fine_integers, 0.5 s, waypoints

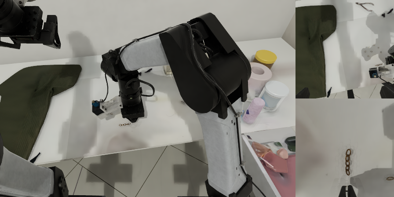R 272 34 28, -1 -1 -100, 98 18 -1, 5. L 279 243 305, 48 -1 -88, -1 -100 0, 94. Camera -130 -22 560, 68 1 -73, 1 -100 -1
27230,3435,2767,20108,24124,-205,463,27888,24255,30537,30413,-181,7737,9439

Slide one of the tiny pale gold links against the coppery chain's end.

27368,3444,2038,20088,24116,-120,184,27884,24251,30551,30407,-179,7745,9460
